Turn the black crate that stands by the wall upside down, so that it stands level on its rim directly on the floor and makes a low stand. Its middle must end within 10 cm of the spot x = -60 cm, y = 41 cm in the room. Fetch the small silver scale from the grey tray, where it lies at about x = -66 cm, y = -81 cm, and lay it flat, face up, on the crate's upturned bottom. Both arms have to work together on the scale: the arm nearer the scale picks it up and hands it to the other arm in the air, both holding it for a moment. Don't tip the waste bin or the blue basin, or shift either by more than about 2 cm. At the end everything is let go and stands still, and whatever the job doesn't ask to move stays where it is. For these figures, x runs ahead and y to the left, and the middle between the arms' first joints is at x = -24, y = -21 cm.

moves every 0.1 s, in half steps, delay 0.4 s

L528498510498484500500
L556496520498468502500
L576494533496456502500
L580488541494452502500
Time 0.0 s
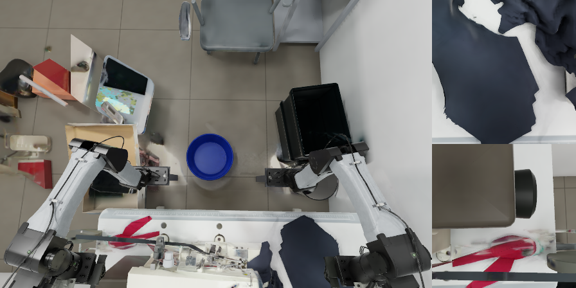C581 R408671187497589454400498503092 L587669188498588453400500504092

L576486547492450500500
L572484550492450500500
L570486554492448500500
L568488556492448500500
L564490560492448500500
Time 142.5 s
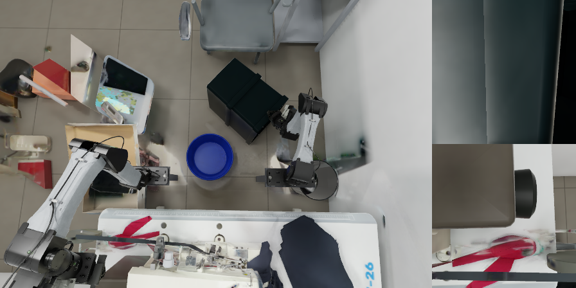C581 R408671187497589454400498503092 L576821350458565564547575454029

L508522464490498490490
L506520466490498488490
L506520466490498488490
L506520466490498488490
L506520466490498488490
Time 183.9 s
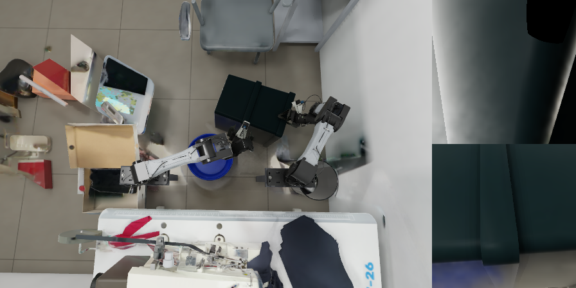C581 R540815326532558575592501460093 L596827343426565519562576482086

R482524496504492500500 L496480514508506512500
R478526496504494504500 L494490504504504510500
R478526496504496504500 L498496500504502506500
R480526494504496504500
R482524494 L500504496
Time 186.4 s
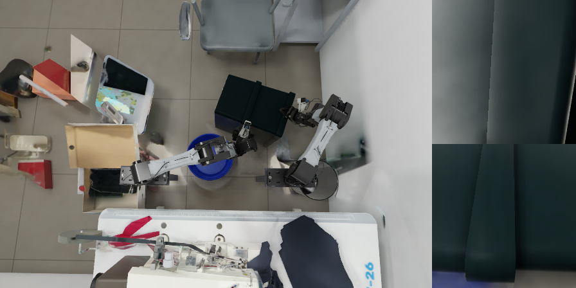C581 R543822331526554580595500469067 L598823352437561548562576483086

R492516512496504506500 L502494512496520496494
R490514510496502506500 L500500506490514500494
R490512510496502506500 L502498506492508502488
R490512510496502506500 L500496506496506500488
R490510510496502506500 L500494506496504500488
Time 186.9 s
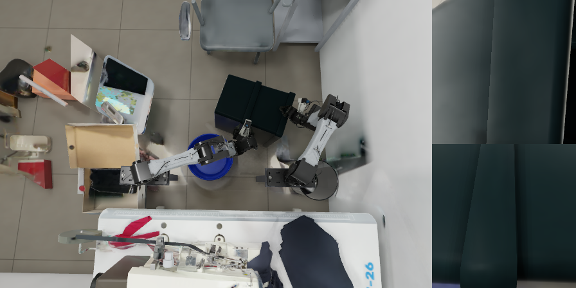C581 R544824333526555580595500469067 L599824355447563557566573481086

R492510508 L498494506496504500488
R494508504 L498494506496504500488
R494506504 L498494506496504500492
R494506504 L498494504
R494506504 L500496504
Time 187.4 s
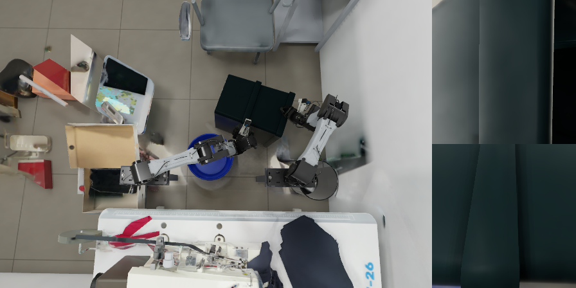C581 R544825334526556579595501468067 L599824355450564558565572476066

R494506504 L502496502
R494506504 L502496502
R494506504 L502496502502500500494
R494506504 L502496502502498500494
R494506504 L502498500502500500488
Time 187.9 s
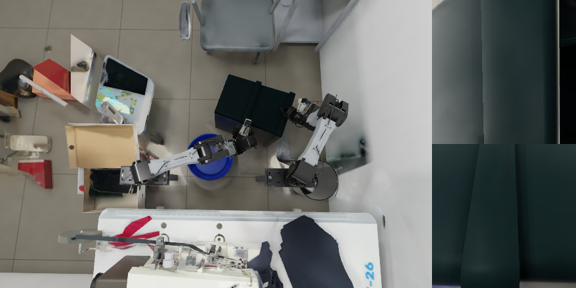C581 R544825333526556579595501468067 L598824355451565558564572473056

R494506504 L504500500502500500488
R494506504 L504502498500500498490
R494506504 L506506498498500498495
R494506504 L506506498498502498495
R494506504 L506504498
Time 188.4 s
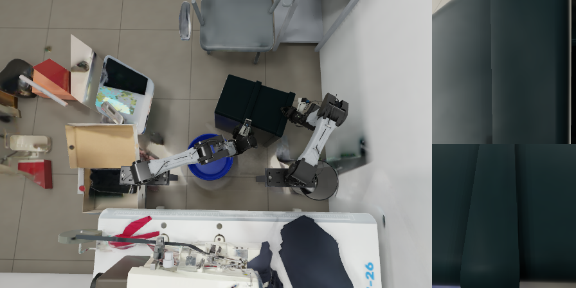C581 R544825333526556579595501468067 L598823356450564558564573474044

R494504506 L504506498500500496504
R494502506 L504506498
R494502506 L504506498
R494500506 L504506498
R494500506 L502506498
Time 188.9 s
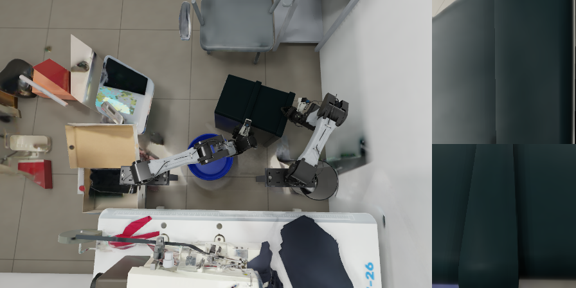C581 R544825333526557578594502467067 L597823356449564558563573474041

R494500506 L502506498
R494500506 L502506498
R494500504 L502506498
R494500504 L502504498
R494502504 L502504498
R494500506 L502504498
R494500504 L502504498
R494500504 L502504498
R494500504 L502504498
R494500504 L502504498
R494502504 L502504498
R494502504 L502504498
R494500504 L502504498
R494506512500498500495 L502504498
R494510516500498500495 L502504498
R496506518 L502504498
R502498520 L502504498
R514488520506498494500 L502504498
R518480520506498494500 L502504498
R518478522506496494495 L502504498
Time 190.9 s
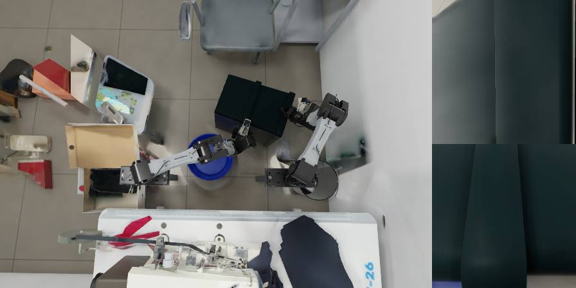C581 R543828333527558577594502466062 L598823356449564558563573474041

R520474524506496492495 L502504498
R518474526508494492495 L502504498
R518472526508494492500 L500504498
R518468528508494492489 L500504498
R518464526508494490491 L500504498
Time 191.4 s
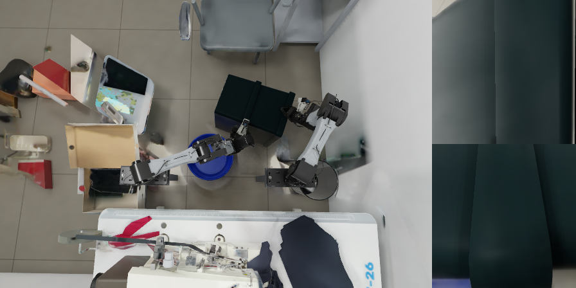C581 R541832334526560575593504465060 L598823356449564558563573474041

R520460526508494490495 L502504498
R522460524510492490500 L502504498
R522460524510492490500
R522460524510494490500
R522460524510494490460
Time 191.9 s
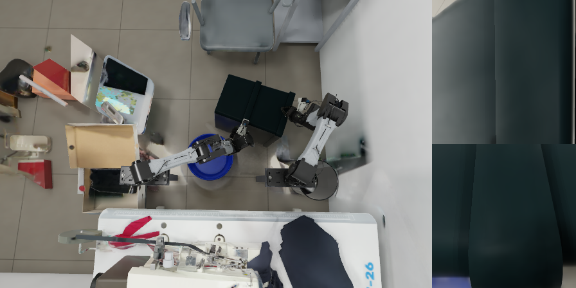C581 R540834335526561575593505464047 L598823356449564558563573475041

R520460524508494490460
R524460522508494490476 L500504498
R524460520508494490500 L500504498
R522460522508494490500 L500504498
R522460522508494492500 L500504496
R520462522508494492500 L500504498
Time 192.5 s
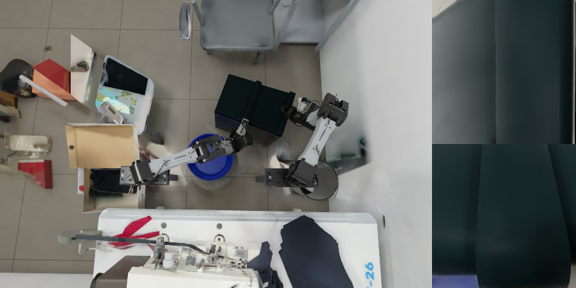C581 R540834335525561575593505465002 L598823356449564558563573475041

R520462522508494492500 L500504498
R520462522508494492500 L500504498
R520462522508494492500 L500504498
R522462522508494492500 L500504498
R522460522508494492500 L500504498
R520462522508494490500 L500504496
R520462520508494490500 L500504496
R520462520508494492500 L500504496
R520462520508494492500 L500504496
R520462522508494492500 L500502496
R520462522508494490500 L500502496
R520462522508494490500 L500504496
R520462520508494492500 L500502496
R500500500500500500500 L500502496
L498502498
L498502498
L500502496
R498490494500500500518 L500502496
R496482486500500500518 L500502498
R496466482500500500536
R502448476498502502524 L500502498
R522444478484504502535 L500502498
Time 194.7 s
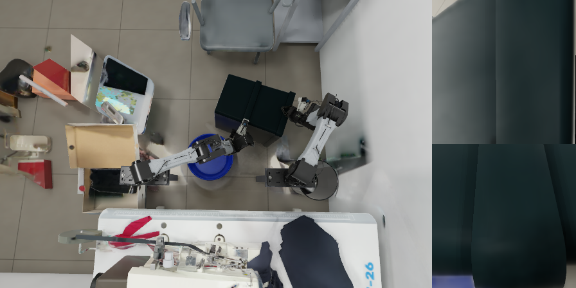C581 R540834335525561575593505465003 L598823356449564558564573475041

R538452482472504502524 L500502496
R546458486462502500511 L500502498
R554456492458500494500 L500502498
R556462494470500488500 L500502498
R558468498482500482500 L500502498
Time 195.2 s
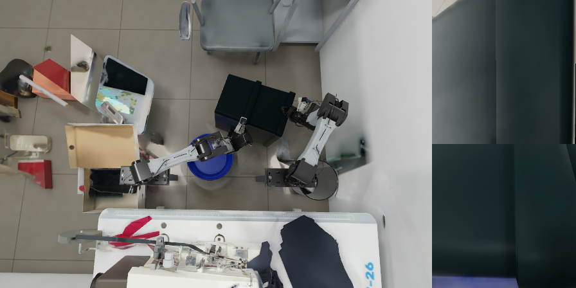C581 R536830336520563575594509468058 L598823356449564558564573475041

R556472502492502480500 L500502498
R552474508496500480500 L502502498
R548478512500500482500 L502502498
R542480516502498484500
R538480518504496484500
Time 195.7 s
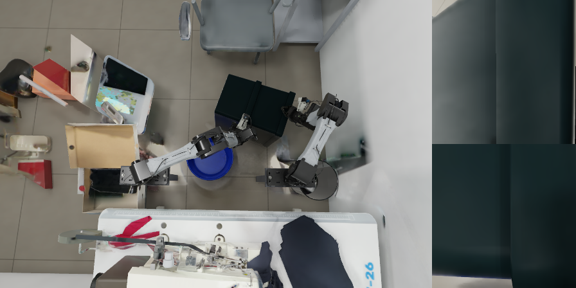C581 R536829335514578562594510467064 L598823356450564558564573475041

R534478522506496486500
R530476522506494486500 L498502498
R526472522506494486500 L500502498
R524470524508492486500
R524470522508492488500
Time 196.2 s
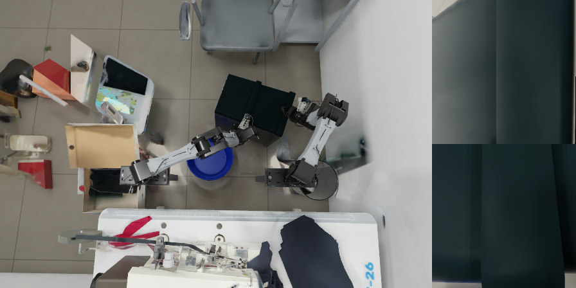C581 R540831335517580558593506464064 L598823356450564558564573475041

R524470522508492488500
R524470524508492488500
R524470524508492486500
R524470524508492486500
R524470524508492486500
R524470524508492486500
R524470522508492486500
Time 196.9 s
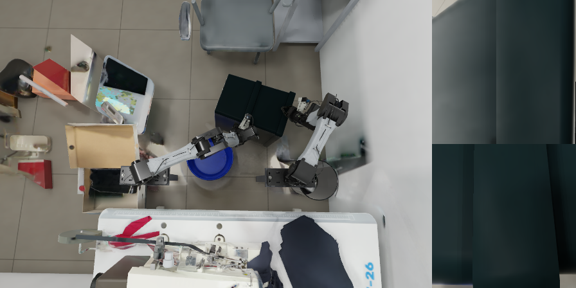C581 R540831334517580558593506464064 L598823356450564558564573475041

R524470524508492486500
R524470524508492486500
R500500500500500500500
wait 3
R496472490500500498512
R492444478500500498512
R488434472500500500506
R490422464500508498508 L490498500
R478424460502516494508 L480494500498498502500
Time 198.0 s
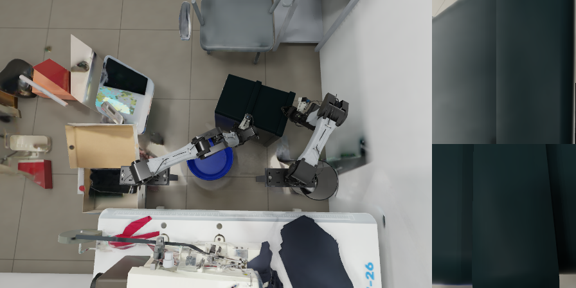C581 R540831334518580558593506464067 L598823356450564558564573475041

R468444458498518500500 L482492504
R444466460496524504500 L466486504500496506500
R432476462496530504500 L450482504500490510500
R434486456494532508500 L444480504500488512500
R438488458492536508506 L432478500500484516500
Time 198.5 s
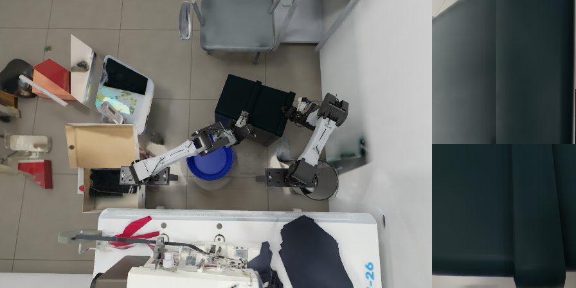C581 R536819336521575562594502466083 L598823356450564559564573476041

R444482460494540504506 L422478495500480522500
R452484458492540504500 L420478495502480524500
R446492460492542504500 L414480495502478526500
R446492458492546502500 L406480493500478528500
R452498456492544504500 L406482493498480530500
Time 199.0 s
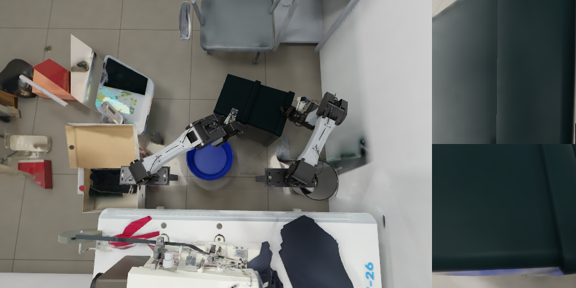C581 R521810339528570566591501459087 L596821356450564558565572477041

R452500456490546504500 L404484493496482530504
R454498456492548500500 L402486495494484530500
R460500454492546500500 L398486495494484530500
R458506454490548502500 L388486499494482530500
R456512450490552500500 L382486499492482530500
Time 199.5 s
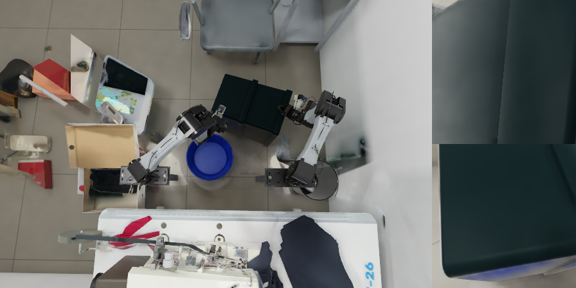C581 R506806342536567565587502450088 L592820358446563556568572484039

R500500500500500500500 L500500500500500500500
R500500500500500500500 L500500500500500500500
R516504480 L506500496
R508514456490512502500 L502500496
R508518452488512502500 L502500496
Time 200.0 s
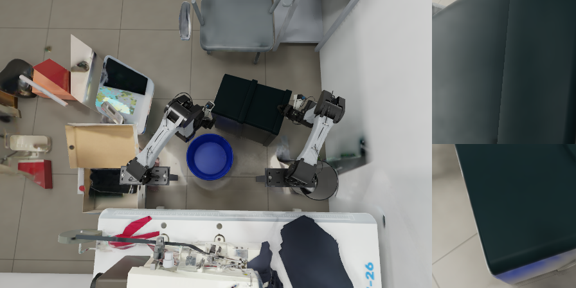C581 R491803348544564563580504440088 L591820358446563555568572484039

R512518450488512502500
R512518450488512502500
R512518450488512502500
R510516454488512502500
R514512464492510500500
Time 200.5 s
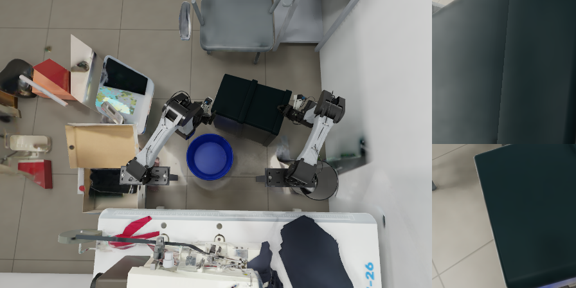C581 R491801353542560568582505444088 L592820357446564555567572483039

R514508476494510500500
R510504486496506500500
R502504492
hold
hold
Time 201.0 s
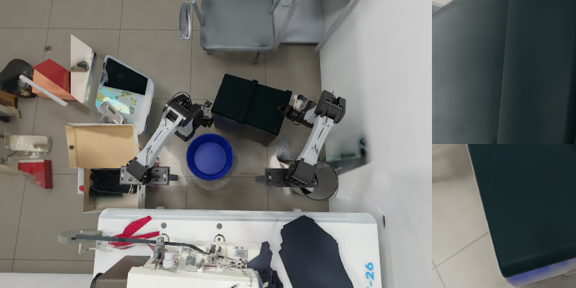C581 R491803349543563564581505441088 L592820357446564555567572483039

hold
hold
L496500500502498500540
L496498500502498500540
L482490502498502516530
L466478506498504532510
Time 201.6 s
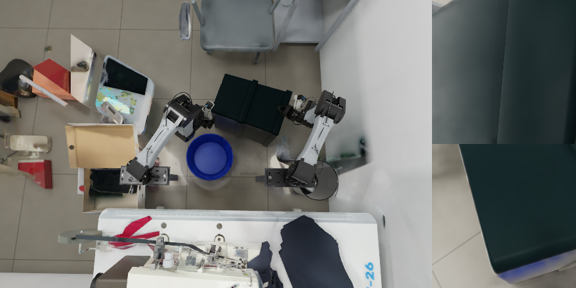C581 R492803347545564562580503440088 L592820357446564555567572483039

L462476506496506536505
L458474508498506538500
L458474510498506538500
L458474508496506538500
R478506498498510500500 L454472508492502546505
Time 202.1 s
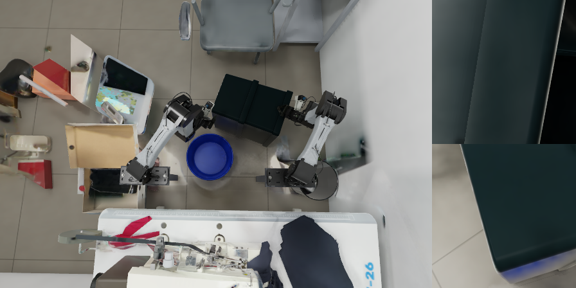C581 R492803347545564562580503439088 L597823356455571555579560487086

R458512494498522500500 L450470510486496554505
R442516492496532500500 L446466512484492558500
R434522492496536500500 L444462514488490560500
R438528480496542500500 L444456522492492562500
R442532470494546500500 L450448534496494564500
R440536462492548500500 L456436550500496564500
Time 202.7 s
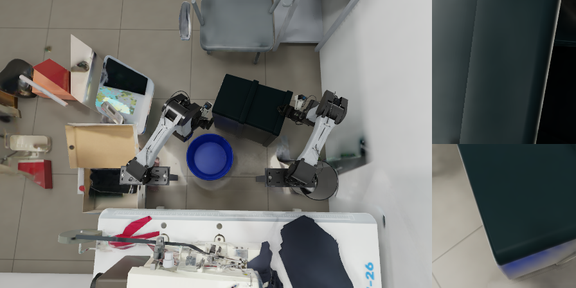C581 R488804347548565559576502436088 L597824355451573548577561485091

R442532464494548498500 L460432558502500562500
R446526470498548496500 L466428566504502562500
R450520478504548494500 L468430568502506562500
R472510488508538492500 L462432570504514552500
R492502494512526492500 L454434570508524542500
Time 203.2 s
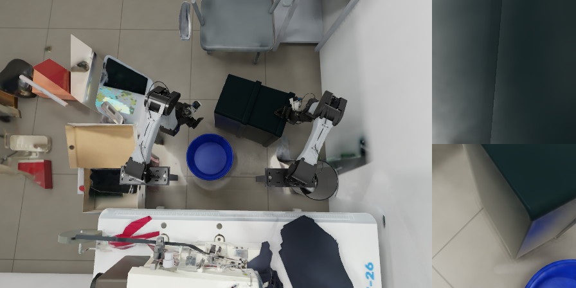C581 R474808346557569544563498422088 L592827349434571524569570483091

R506500494510518494500 L446432566502526538500
R504504492504510494500 L442424562496526540500
R502506494502506496500 L444418562490526540500
R500508494500504496500 L448416564490526538500
R500508492 L442414564490526540500
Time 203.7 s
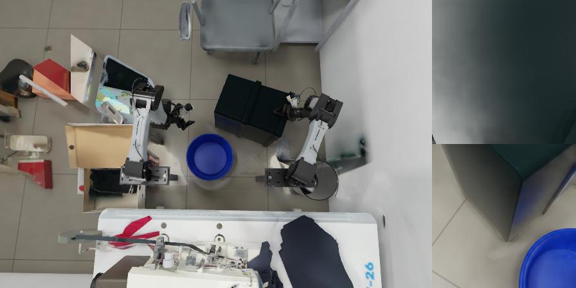C581 R465810343565569531546496412088 L589825350424563516563578492091

R498508492 L436412564492528540500
R498504496 L432414566492528542500
L428416565490528544500
R496500504 L428418565490526544500
R496500504 L428422565492524544500
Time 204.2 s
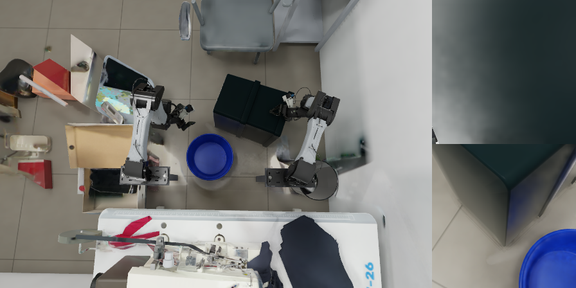C581 R466810341568568529542497410088 L583824350424564514563577493091

L424422565492524546500
L414422569492522546500
L406420569492520548500
L400420567492518550500
L500500500500500500500
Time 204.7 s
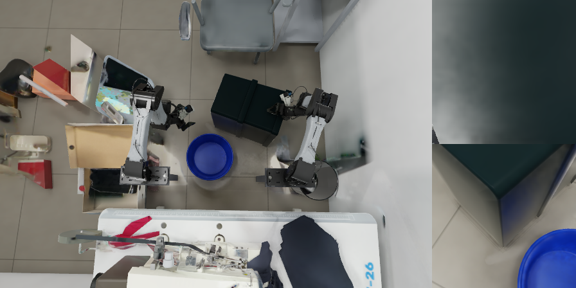C581 R466811341568567529543497410088 L580823351426565515565576492091

L500500500500500500500
L510502496
L498496502496510508500
L484492506490514512500
L474490508488516516500
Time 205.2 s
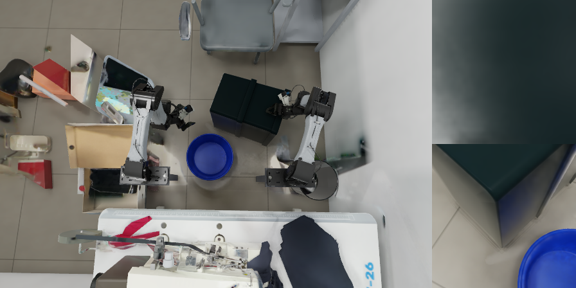C581 R466811341568567529543497410088 L581825352431572512572569500091

L472490508488516516500
L472490510488516516500
L476484508488526524500
L480478508488536532500
L482472504488544540500
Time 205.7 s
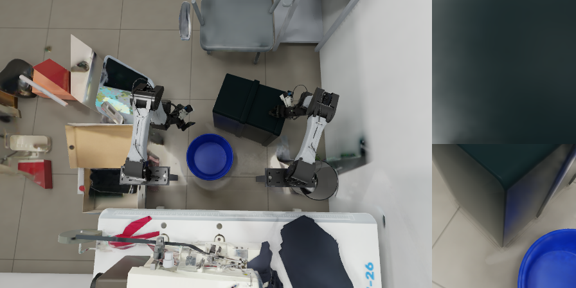C581 R466811341568567529543497410088 L585826350434574512575565507092

L482464506488552548500
L480456510486554554500
L484448512484556556500
L488442520486558560500
L492434528488558562500
L496428534490560566500
L500422538492560568500
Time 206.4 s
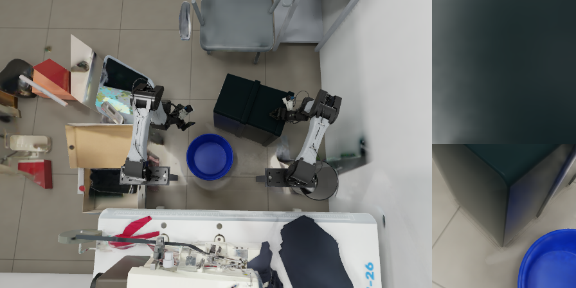C581 R466811341568567529543497410088 L585827348432570520572570501092

L502420552492550564500
L502420562490538562500
L503424580490530556500
L513428598494528552500
L513432606496526548500
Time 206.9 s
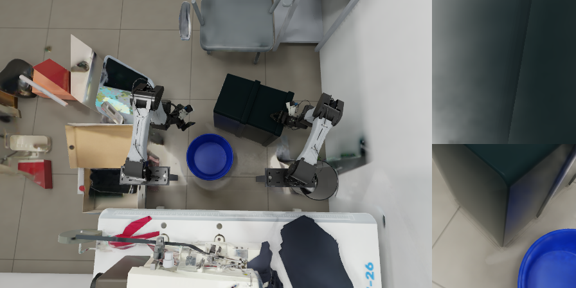C581 R466811341568567529543496410088 L586827345431563536563576487092

L507432604498524550500
L505430602498522550500
L499428602498520550500
L479420590500518550500
L459414576502516548500
